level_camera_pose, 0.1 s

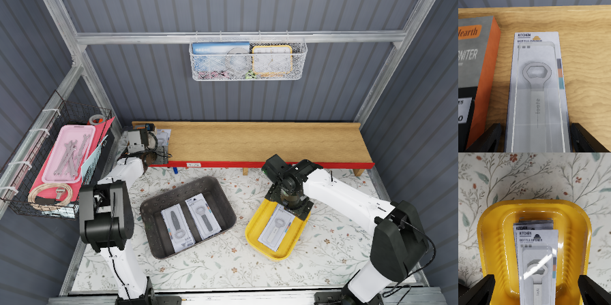R 189 779 389, 11 98 18, 82 1 -58, 87. L -294 788 627, 0 70 71, 100 2 -2, 76. Camera 902, -1 78 62, 100 1 0
R547695347511598518582501442087 L426697407500570571600502498076

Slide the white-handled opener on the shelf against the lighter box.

R549704349512598517582500443087 L428693410486569571598521499076
